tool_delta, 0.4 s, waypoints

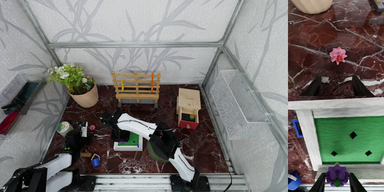R -138 811 321, -2 100 -5, 100 2 -3, 36. L -372 859 388, 1 62 78, 100 1 -2, 49. Camera 898, -1 78 63, 100 1 0

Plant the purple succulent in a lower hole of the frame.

R508495495502506501464 L514497499501507499500
